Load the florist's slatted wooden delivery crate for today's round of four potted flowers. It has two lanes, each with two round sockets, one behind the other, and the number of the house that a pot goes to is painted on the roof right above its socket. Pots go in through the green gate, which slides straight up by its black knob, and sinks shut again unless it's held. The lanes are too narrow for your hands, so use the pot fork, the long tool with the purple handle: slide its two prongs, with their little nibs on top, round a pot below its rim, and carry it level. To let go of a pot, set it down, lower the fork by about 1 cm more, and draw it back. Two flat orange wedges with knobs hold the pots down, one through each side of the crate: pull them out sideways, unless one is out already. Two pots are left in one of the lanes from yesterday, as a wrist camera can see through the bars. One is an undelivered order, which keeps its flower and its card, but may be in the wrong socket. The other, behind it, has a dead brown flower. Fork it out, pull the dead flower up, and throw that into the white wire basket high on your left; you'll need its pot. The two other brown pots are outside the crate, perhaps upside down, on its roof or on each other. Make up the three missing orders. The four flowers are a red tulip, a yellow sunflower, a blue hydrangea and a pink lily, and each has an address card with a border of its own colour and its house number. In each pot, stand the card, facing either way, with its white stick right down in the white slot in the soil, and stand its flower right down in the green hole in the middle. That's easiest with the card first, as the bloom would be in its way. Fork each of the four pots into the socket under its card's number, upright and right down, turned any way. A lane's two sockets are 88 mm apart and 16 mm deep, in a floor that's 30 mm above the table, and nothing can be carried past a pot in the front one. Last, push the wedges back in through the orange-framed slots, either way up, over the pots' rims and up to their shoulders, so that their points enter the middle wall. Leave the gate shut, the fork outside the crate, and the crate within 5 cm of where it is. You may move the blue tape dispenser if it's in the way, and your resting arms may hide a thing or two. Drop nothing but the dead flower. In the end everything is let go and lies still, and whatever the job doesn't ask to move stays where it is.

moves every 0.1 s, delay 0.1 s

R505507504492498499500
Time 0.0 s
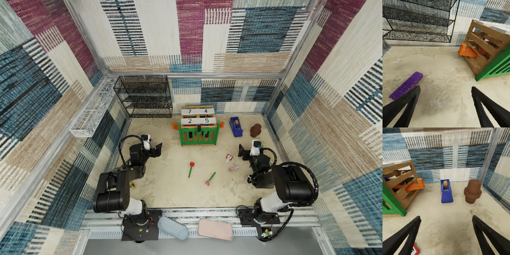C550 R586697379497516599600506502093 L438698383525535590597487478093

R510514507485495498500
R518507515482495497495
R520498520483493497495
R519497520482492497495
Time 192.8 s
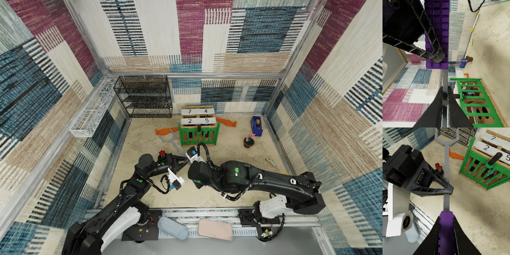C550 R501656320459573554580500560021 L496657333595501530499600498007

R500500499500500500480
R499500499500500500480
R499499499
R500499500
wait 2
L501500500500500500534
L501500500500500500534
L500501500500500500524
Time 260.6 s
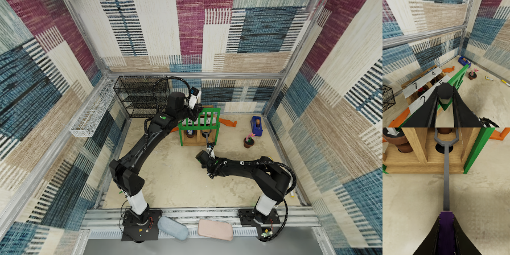C550 R525715366502573569600498500021 L511630394565536567572498431022

R490496517502497504490
R491496515502497504490
R491496517501498504490
R491495516502498504490
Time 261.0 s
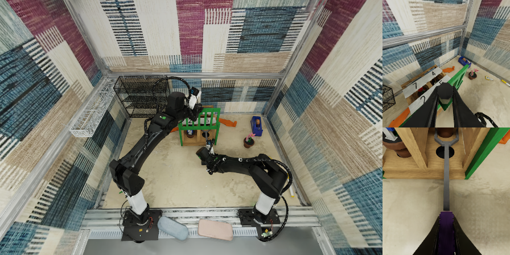C550 R525715371501573569600498501021 L511630394565536567572498431022

R491495512502498504490
R493497509501498503490
R494498509501499503490
R496499511501500503490
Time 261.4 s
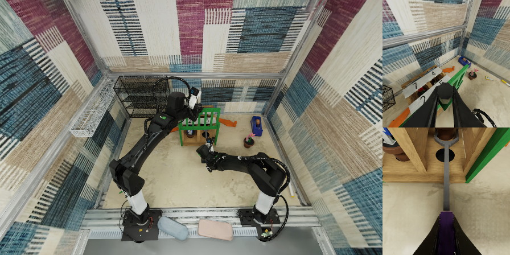C550 R525715373501573569600498501021 L511630394565536567572498431022

R497500510
R497500508
R496499506
R496499504
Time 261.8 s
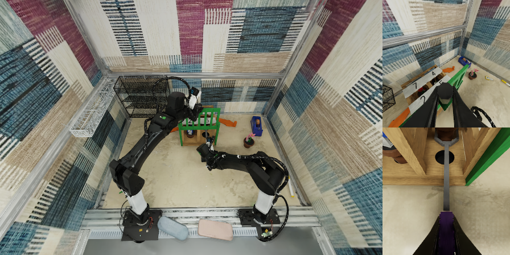C550 R525715375501573569600498501021 L511630394565536567572498431022

R496499504
R496499504
R496499504
R496499503
R496499502
R497499501
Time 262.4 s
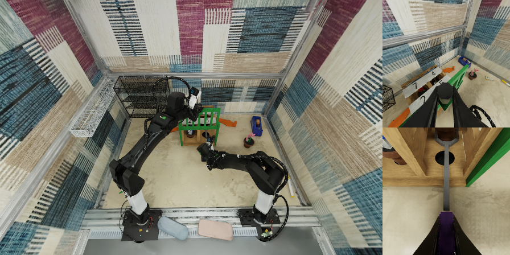C550 R525715376500572569600499501021 L511630394565536567572498431022

R497498501
R498498500
R498498500
R499498500
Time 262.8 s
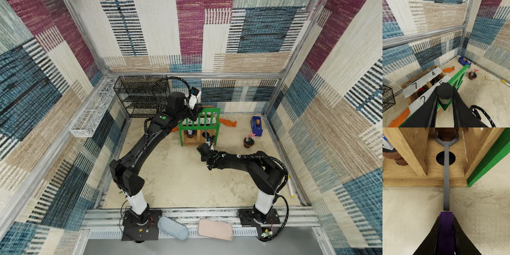C550 R524715376499572569600500501021 L511630394565536567572498431022

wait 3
R499493501
R498488501502500502490
R498485501503500503490
R500484500503500503490
R500480500503500503490
R500477500504500504490
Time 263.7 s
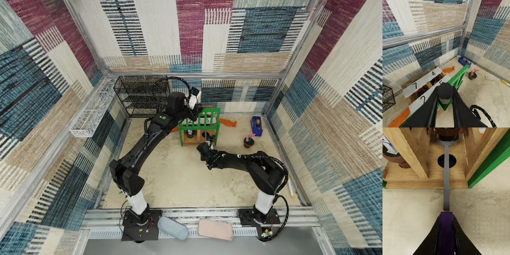C550 R523713376498571570600501501021 L511630394565536567572498431022

R500477500504500504490
R500479500504500504490
R500483500503500503490
R500485500503500502490
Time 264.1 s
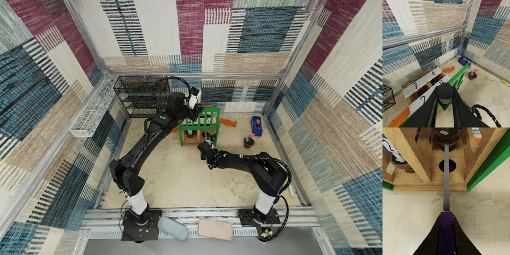C550 R523711377497570571600503501021 L511630394565536567572498431022

R500486500503500502490
R500486500503500502490
R501486500503500502490
R501486500502500502490
R501488500502500502490
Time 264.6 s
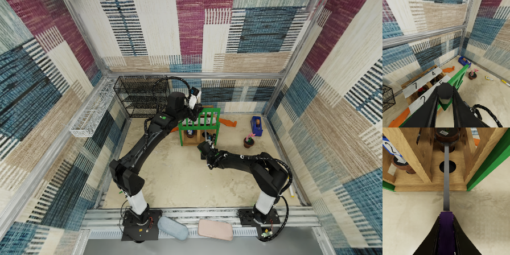C550 R523709377496569572600504501021 L511630394565536567572498431022

R501493500
hold
R501503499
R501504499
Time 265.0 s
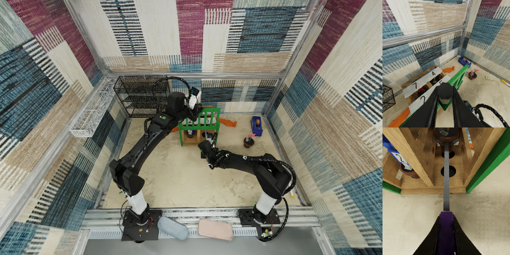C550 R523706377495568573600506501021 L511630394565536567572498431022

R501504499
R501503499
R501503499
R501503499
R501503499
R501503499
R501503499
R501503495
R501503491
R502502488
R502498488
R500494492
R500492496
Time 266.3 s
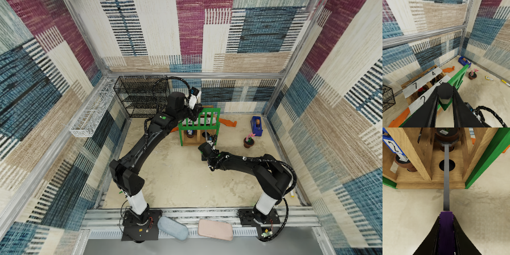C550 R524709373495570571600504502021 L511630394565536567572498431022

R500492499
R501493499
R501493499
R501494499
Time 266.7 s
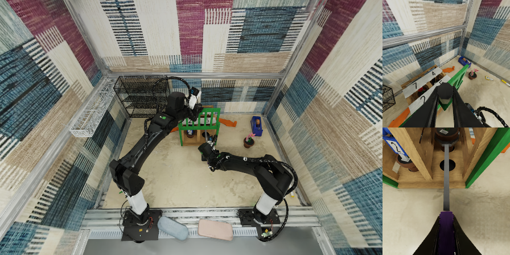C550 R524708373495570571600505502021 L511630394565536567572498431022

R501494500
R501496500
R506501488499502498490
R510505476498503496490
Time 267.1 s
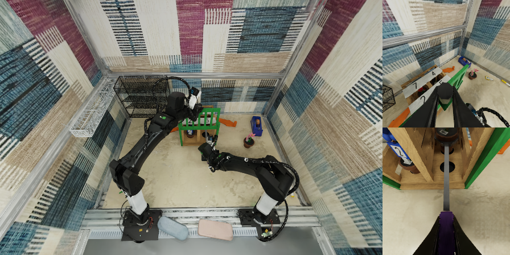C550 R524707373496569573600505501021 L511630394565536567572498431022

R510505468497502496490
R509503469498502496490
R507501473498502497490
R507500475499502498490
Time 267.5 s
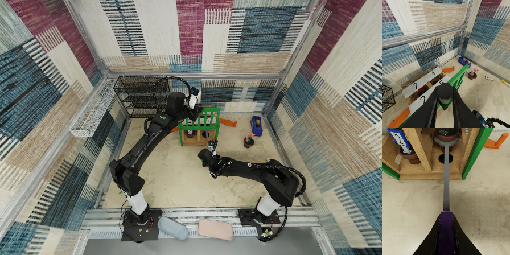C550 R525707362497570571600503501021 L511630394565536567572498431022

R507501477499502498490
R508502477499502497490
R508502479499502497490
R508503479498502496490
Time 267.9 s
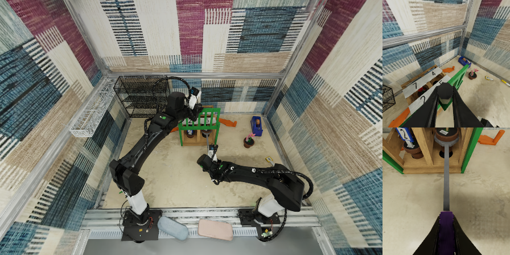C550 R525706355497570571600503501021 L511630394565536567572498431022

R508502480498502496490
R508502481499502496490
R507500482499502497490
R506498484500503497490
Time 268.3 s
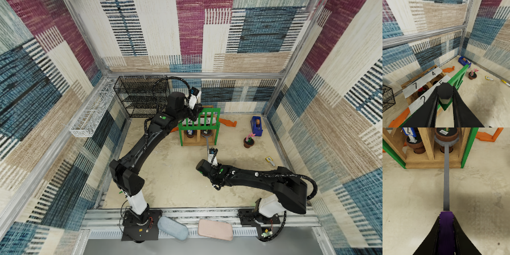C550 R525705348497571570600503502021 L511630394565536567572498431022

R505498485500503497490
R506499485500502497490
R506498486500502497490
R507498486500502497490
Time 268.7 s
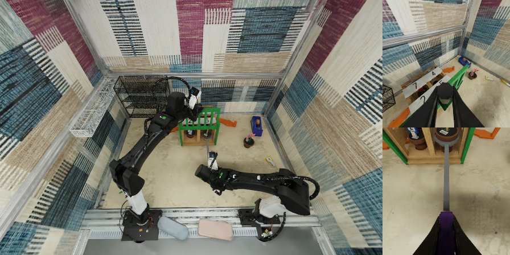C550 R524704343496571570600503502021 L511630394565536567572498431022

R508499486500502496490
R508501486500502496490
R508501487500502495490
R509501488500502495490
